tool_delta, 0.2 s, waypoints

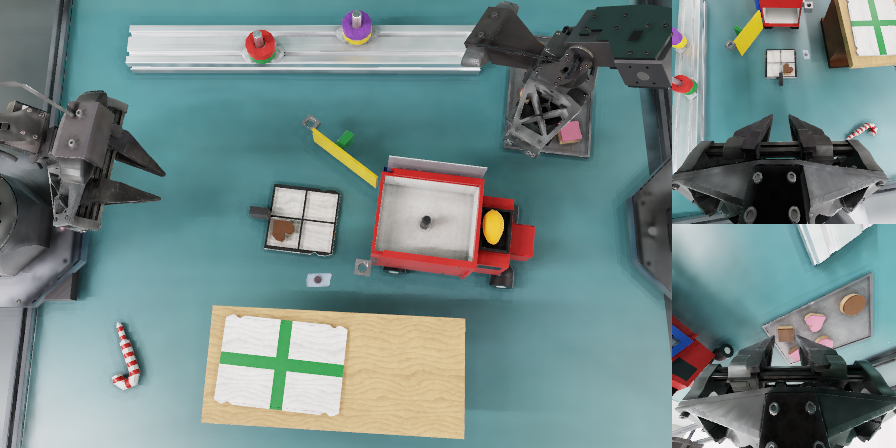R 234 767 316, 1 100 0, 55 0 83, 36. L -250 696 214, 66 75 -9, -13 0 -99, 26. Camera 796, -4 97 23, 100 4 0

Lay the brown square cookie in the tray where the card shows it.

R500500507500500500499 L500500500500500500501
